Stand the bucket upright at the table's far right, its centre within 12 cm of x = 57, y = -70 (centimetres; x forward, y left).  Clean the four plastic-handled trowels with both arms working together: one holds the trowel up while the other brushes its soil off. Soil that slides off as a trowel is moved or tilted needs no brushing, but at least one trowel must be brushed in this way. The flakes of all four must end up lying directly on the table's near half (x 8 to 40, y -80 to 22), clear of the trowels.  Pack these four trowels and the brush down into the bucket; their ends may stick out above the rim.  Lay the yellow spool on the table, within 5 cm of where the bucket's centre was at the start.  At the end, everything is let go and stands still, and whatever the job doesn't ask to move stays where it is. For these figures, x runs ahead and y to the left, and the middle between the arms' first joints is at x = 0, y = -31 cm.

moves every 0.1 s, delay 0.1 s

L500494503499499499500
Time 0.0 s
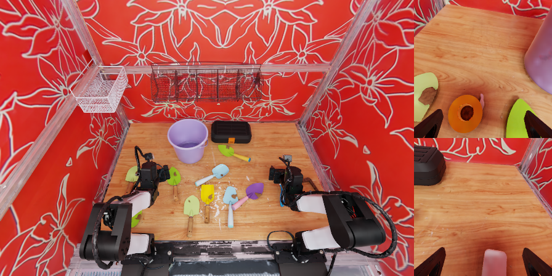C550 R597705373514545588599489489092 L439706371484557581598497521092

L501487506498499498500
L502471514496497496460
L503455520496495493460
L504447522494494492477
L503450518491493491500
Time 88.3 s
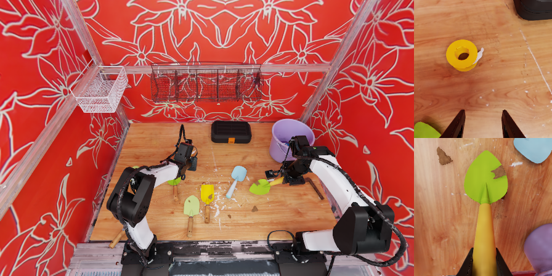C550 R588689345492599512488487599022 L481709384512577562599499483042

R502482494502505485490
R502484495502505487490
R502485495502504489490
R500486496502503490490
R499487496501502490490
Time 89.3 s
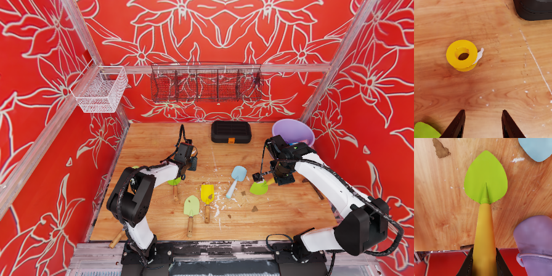C550 R581685345516597516484487598022 L481709384512577562599499483042

R505490497501502497490
R504491497
R504491497
R503492497
R503495497
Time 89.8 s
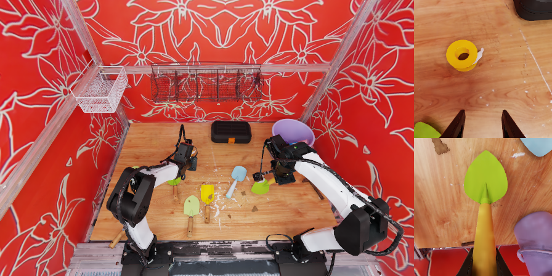C550 R582683344519597516485487598022 L481709384512577562599499483042

R502497498
R501497499
R500498500
R500498500
R499498500
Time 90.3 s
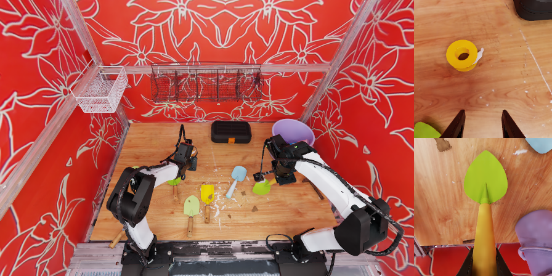C550 R583683344520597516485487598022 L481709384512577562599499483042

hold
hold
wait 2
R504494505501501501490
R508487509503503502490
R517472519506506503490
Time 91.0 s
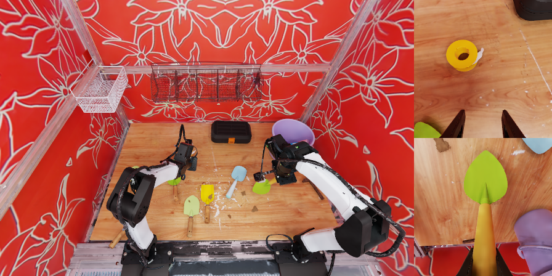C550 R583681344519597517486485598022 L481709384512577562599499483042

R525461525508508504490
R531453530509509505490
R532453532509508505490
R532458531507507505490
R531461531507507505490
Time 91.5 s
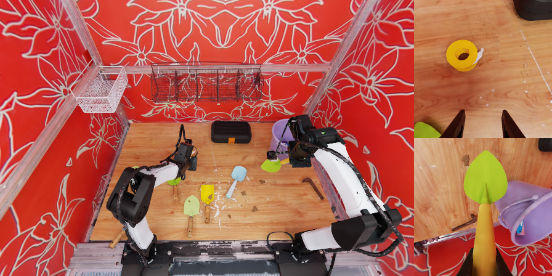C550 R595661356518593532503467594022 L481709384512577562599499483042

R529465530506506505490
R527469530506506505490
R524477528505505505490
R522483527504504505490
R520491525503504504490
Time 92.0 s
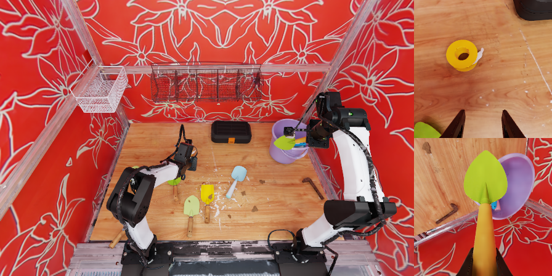C550 R607644367518589542517455588022 L481709384512577562599499483042

R519495525502503503490
R517503525501503502490
R517507526500503502490
R517515527498504501490
R517520529498504501490
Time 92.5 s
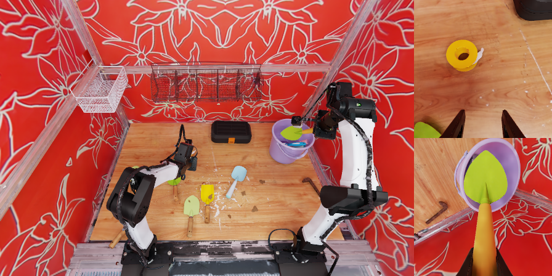C550 R615641375520588543524453585022 L481709384512577562599499483042

R516530531496505500490
R516536532495505499490
R513541534495505498490
R511544534495505498490
R508544531494505499490
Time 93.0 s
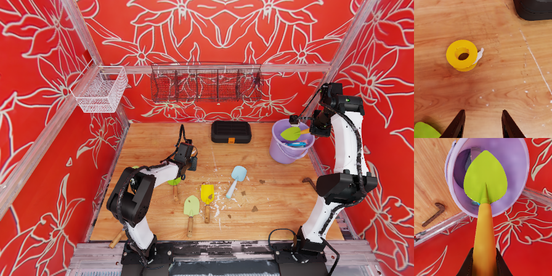C550 R619651383522591536527459587022 L481709384512577562599499483042

R506547529494505499490
R503549528494504500490
R500545524495503500490
R499543522495503500490
R498543520495502500490
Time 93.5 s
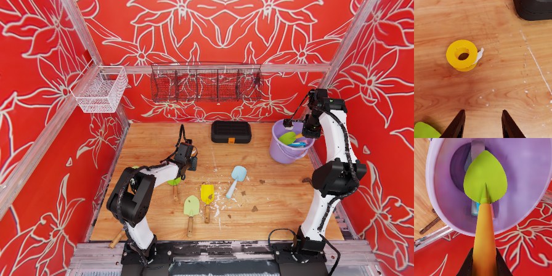C550 R620665391524593526531467589022 L481709384512577562599499483042

R499541517495502500490
R499540515495502500490
R500534512497502500490
R500530510
R501524508
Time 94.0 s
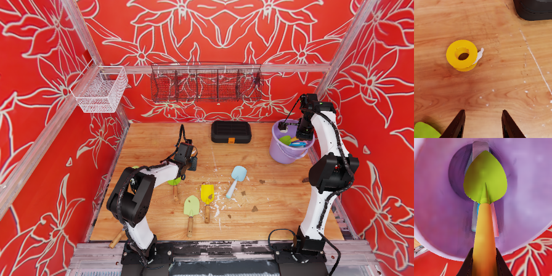C550 R619675394525595521533471590022 L481709384512577562599499483042

R501517508
R501512507500501500520
R501512506499500500520
R501512505498500500518
R501512505
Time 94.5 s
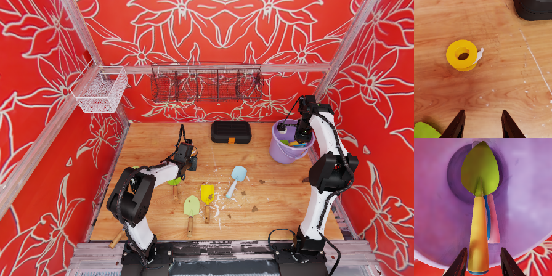C550 R619677395525594521533471590041 L481709384512577562599499483042

R501512504
R500509504
R500503502
hold
R495493500503503501500
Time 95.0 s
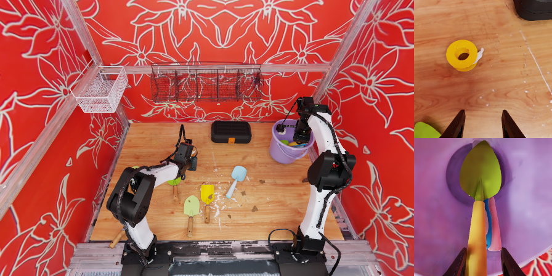C550 R619680396525595520533473590041 L481709384512577562599499483042

R490486500506506502500
R480475498510512505500
R472464496514516506500
R465458490518520508500
R462455486520522508500
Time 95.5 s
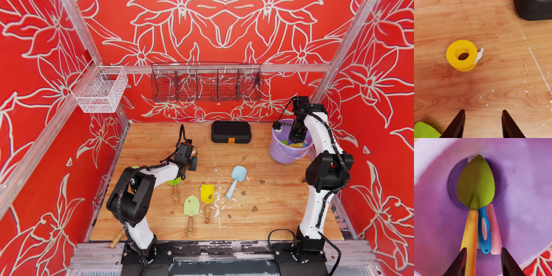C550 R612678397524594523543469585041 L481709384512577562599499483042

R474465485515518507500
R475479485514519507500
R473492483513521508500
R479496484510518506500
R474493486513518507500
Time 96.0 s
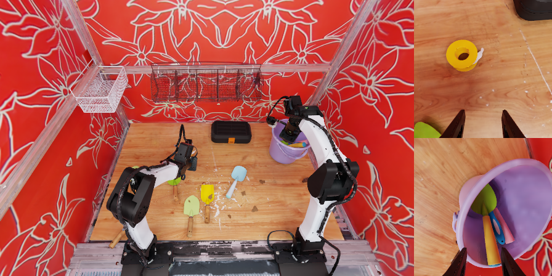C550 R599672391522592532561461569041 L481709384512577562599499483042

R473493487517520508500
R477497485515519507500
R474498485515519507500
R473499487517520508500
R476501487516519507500
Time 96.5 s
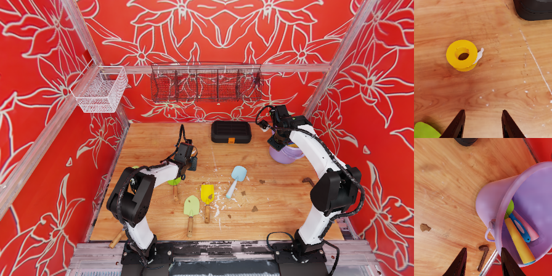C550 R586675385523590538575459552041 L481709384512577562599499483042

R475503485516520508500
R475502486517521509500
R477502486517520508500
R476503485517520509500
R476504485518521509500
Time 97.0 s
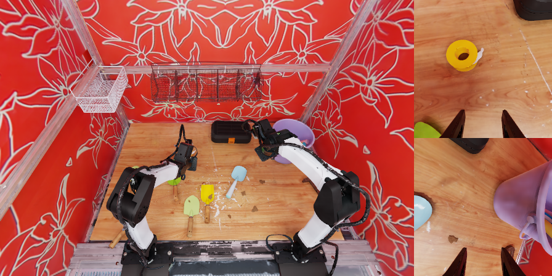C550 R573682377524587544585460533041 L481709384512577562599499483042

R478504486517520509500
R477505485518520509500
R477505485519521510500
R480504485518520510500
R479505485518520510500
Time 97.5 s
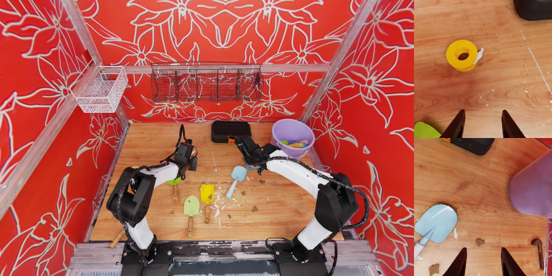C550 R560689370526582551592463511041 L481709384512577562599499483042

R480506485519521510500
R481508485517520509500
R481513484516520509500
R482518483516521509500
R485518484515519508500
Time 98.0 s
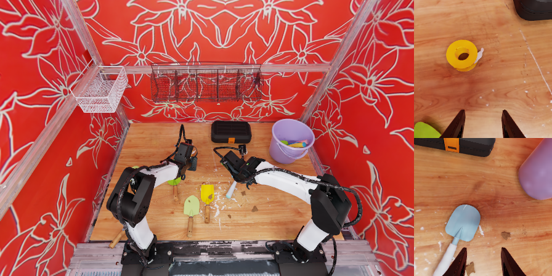C550 R548694362527576560596475489041 L481709384512577562599499483042

R484518483516519508500
R486515485516519508500
R488513486515517507500
R494508490513514505500
R497503493512513504500
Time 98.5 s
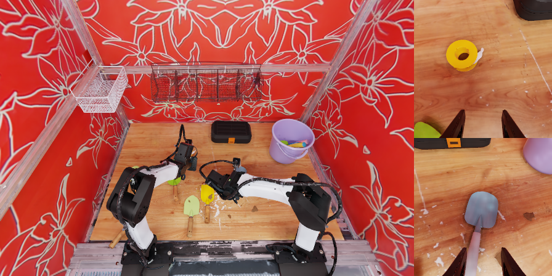C550 R538703354530570565595488470041 L481709384512577562599499483042

R498500495511511503500
R498499496509509502500
R499498496508507501500
R501497497507506500500
R502497498507506499500
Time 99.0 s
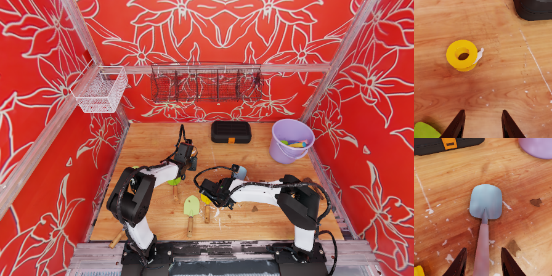C550 R534706351532567567592497460041 L481709384512577562599499483042

R502498497506505499500
R502498497506505499500
R503497498505504498500
R504495500504503497500
R506493501504502496500
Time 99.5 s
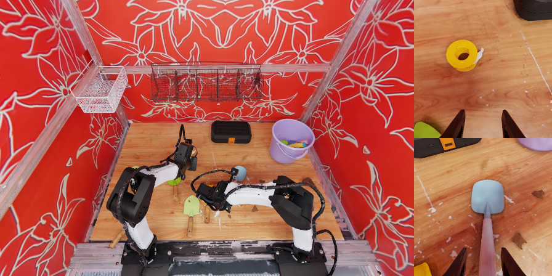C550 R532708350533565568590502455041 L481709384512577562599499483042

R508493501503501496500
R508493501503501495500
R508493501503500495500
R507494501502500496500
R504496501
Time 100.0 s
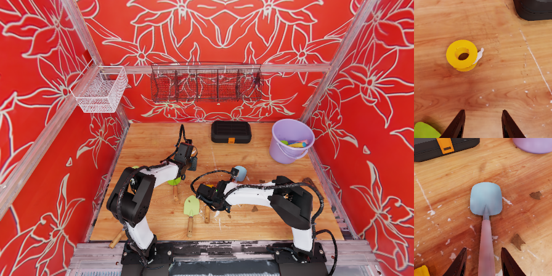C550 R533707350535563569589501454041 L481709384512577562599499483042

R503497500
R501498500
hold
hold
hold
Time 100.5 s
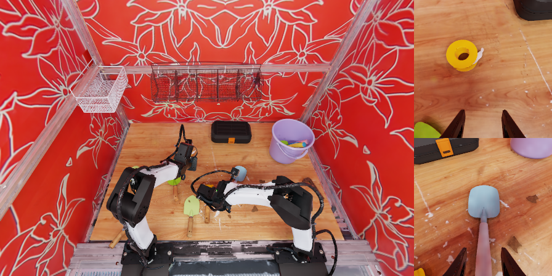C550 R534707350536562570589500454041 L481709384512577562599499483042

R499504500
R499509500
R499520500
R499530499
R500538499
R500539499
R499532500
R498526500
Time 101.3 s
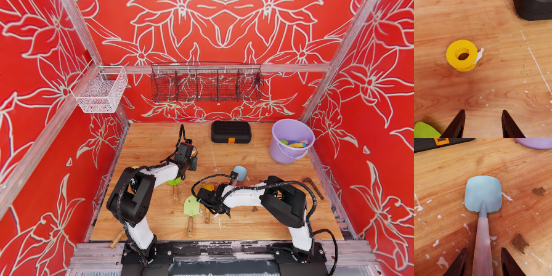C550 R534715350537562569589498454041 L481709384512577562599499483042

R498519500501500502485
R499515500500500502485
R500512499500500501484
R501510499500500500492
R501509498499500500495
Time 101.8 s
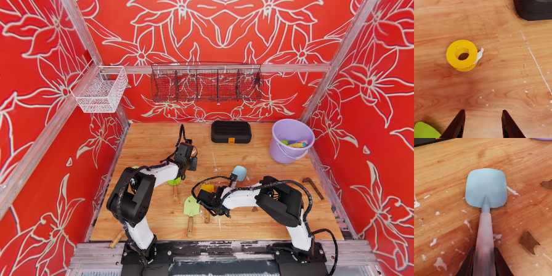C550 R533719350535562570589501454023 L481709384512577562599499483042

R502509498
R502509498
R502508498499500499490
R501506498
R501504498
R501503497497501501490
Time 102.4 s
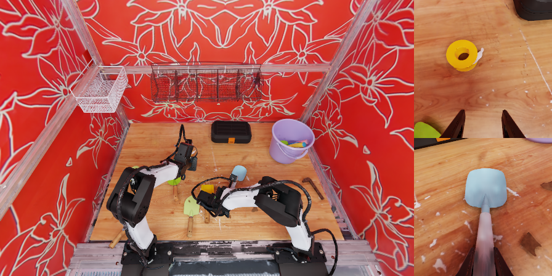C550 R533719350536560572589501455023 L481709384512577562599499483042

R501495497497501501490
R501488497497501501490
R501474498497501501490
R501461498497501501490
R498462499498501502490
R497467501500500503490
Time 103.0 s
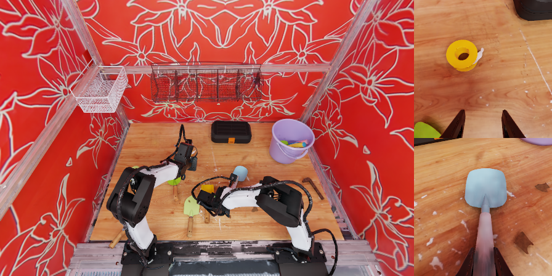C550 R534717350537561570589498455023 L481709384512577562599499483042

R499477501
R500484500
R499484500
R499484501
R498485501
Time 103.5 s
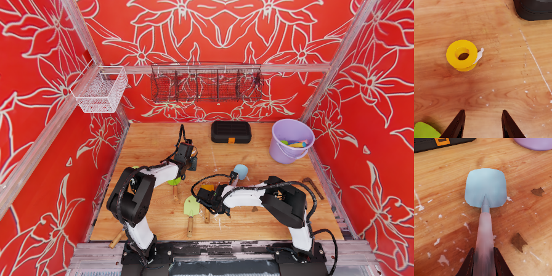C550 R534713349537562569589498455023 L481709384512577562599499483042

R497488502
R497494501
hold
hold
hold
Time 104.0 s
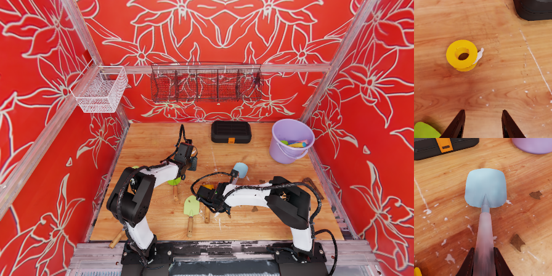C550 R533709350536562570589500455023 L481709384512577562599499483042

R505495503499499499490
R510489506497497498490
R521474513494492494490
R533463519491489491490
R541457523488485488490
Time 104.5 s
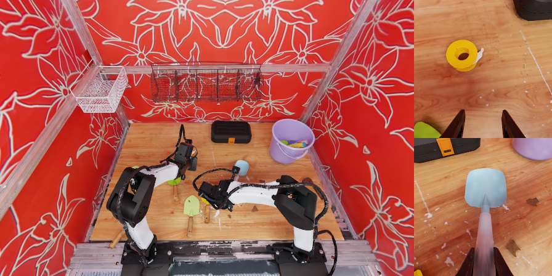C550 R537704352534564569590497457023 L481709384512577562599499483042

R543455524487481486490
R543458523485478484490
R543460522484476482490
R542462521484475482490
R539459523484474483490
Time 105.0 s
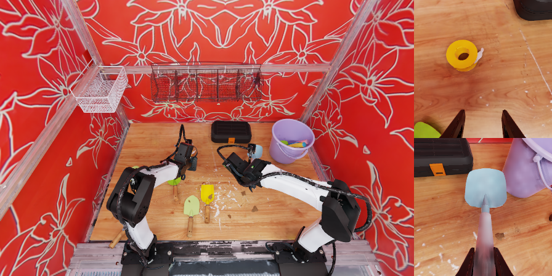C550 R556683362532568565595480474023 L481709384512577562599499483042

R538455525485474486490
R537453526486473487490
R539456524486473487490
R540459523486472487490
R535467520487474489490
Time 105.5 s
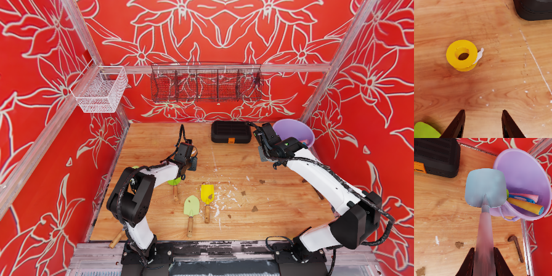C550 R577664371531574560592461501023 L481709384512577562599499483042

R530474519489476490490
R525482519489477491490
R513494517490482494490
R516497519490483494490
R520497521490482494490
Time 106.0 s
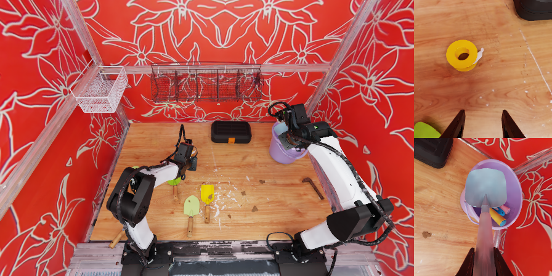C550 R593652376528578556584452524023 L481709384512577562599499483042

R525493523491482494490
R531496526490481494490
R530501527487479493490
R520506523489481495490
R516516524487480495490
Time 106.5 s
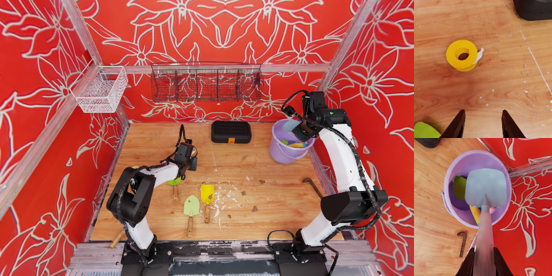C550 R607649381528583549574449544023 L481709384512577562599499483042

R514523523485478496490
R512530529484477496490
R511537531483477496490
R505544530482476497490
R500546530483475499490
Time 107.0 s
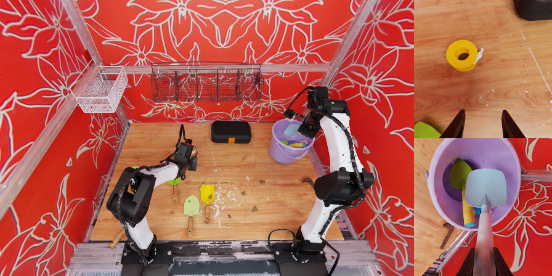C550 R614656388526590536557456569023 L481709384512577562599499483042

R497545528485477500490
R496543525487480501490
R495538522490483502490
R495534520492485502490
R496529517495489503490
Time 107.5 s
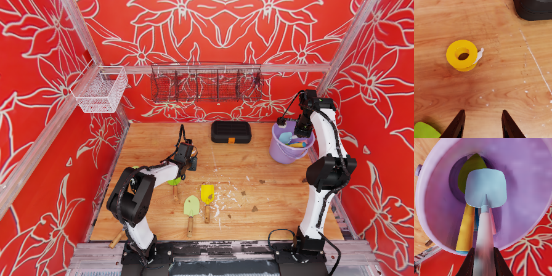C550 R615670396522595524538469587023 L481709384512577562599499483042

R496526516496491503490
R496521513498494503490
R497518512499496503490
R497515511500497503519
R497515511500498504519
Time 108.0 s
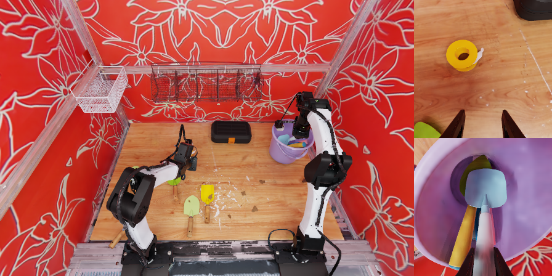C550 R615674397521595521531473591025 L481709384512577562599499483042

R497515510500498504514
R497515510500498504500
R497515510500498504500
R497514508499499503500
R498513505
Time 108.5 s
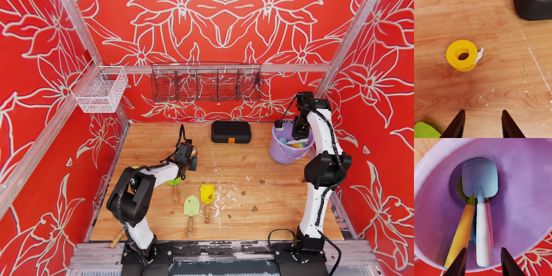C550 R614675399519596522530473592041 L481709384512577562599499483042

R499508503
R499496500502500500500
R500488499505500500500
R500471497512500499500
R499451495519499497500
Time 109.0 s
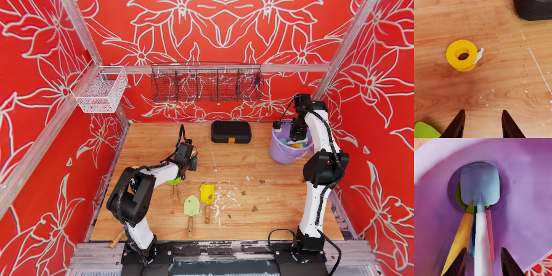C550 R614681400517596520530475592041 L481709384512577562599499483042

R499430494526499496500
R500420496530499496500
R500440500523500496500
R500465502514500497500
R500486504507500498500
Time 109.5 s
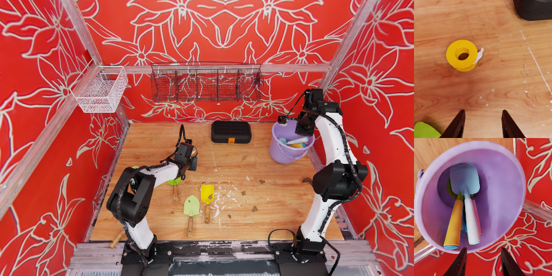C550 R614662397519588543528453584041 L481709384512577562599499483042

R500494502503500499500
R500492500503500499500
R500490500503501499500
R500491500503501499500
R500491499
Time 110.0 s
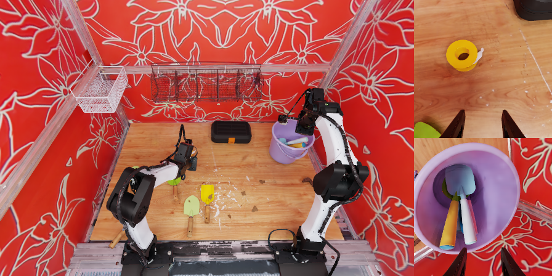C550 R614662398519587544528452583041 L481709384512577562599499483042

R501492499
R501492499
R501493499
R501494499
R501496499
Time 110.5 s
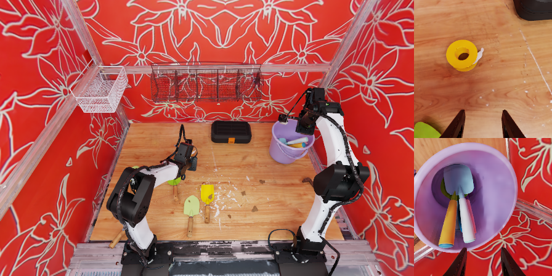C550 R614661398520587546527450582041 L481709384512577562599499483042

R500498500
hold
hold
hold
hold
